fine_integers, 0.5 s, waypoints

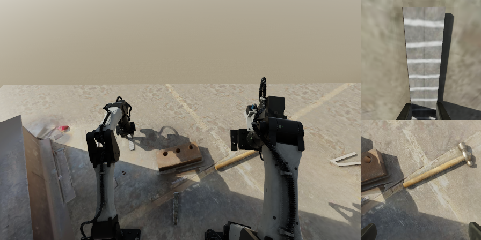R 275 -272 310, 47 -1 -88, 0 -100 1, 94. L 499 288 16, 2 0 -100, 35 -94 0, 25. Camera -66 -60 825, 65 5 -76, 3 -100 -3
27493,-27158,30986,30382,0,7620,9400,49918,28768,1620,30907,5530,297,2457

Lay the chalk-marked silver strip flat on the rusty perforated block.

27482,-27158,30996,30382,-1,7624,9400,46774,22370,8179,30931,5565,223,0
